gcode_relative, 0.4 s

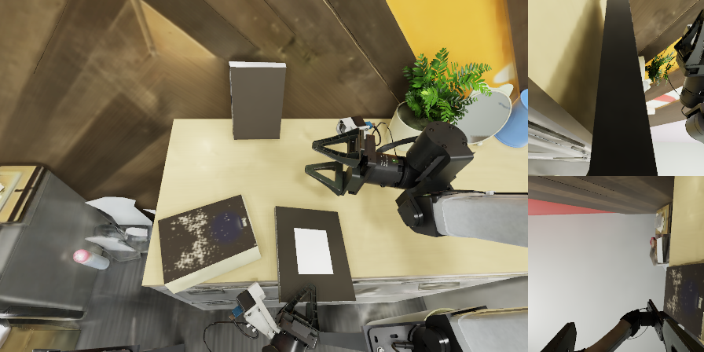R 302 -122 187, 25 97 -2, -2 -2 -100, 69. L 104 -108 30, 84 -53 -11, 6 -11 99, 20. Camera 47 3 558, 51 -7 -85, -7 -100 4

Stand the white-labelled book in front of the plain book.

T1 G91 G1 X-1.6 Y-1.3 Z0.7 A0.2 B0.1 C0.3 S68.5
T2 G91 G1 X-0.7 Y-0.1 Z4.4 A0.2 B0.1 C0.1 S0.0
